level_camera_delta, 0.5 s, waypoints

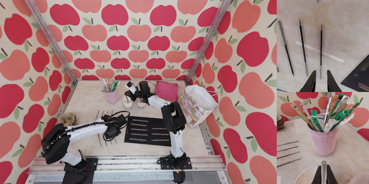R -87 738 577, -86 38 34, 39 5 92, 7. L -163 848 285, -5 99 10, 90 0 43, 18. Camera 890, 1 78 63, 100 -1 0

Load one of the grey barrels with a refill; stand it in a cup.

R505511495496499500515 L500500500500500500501
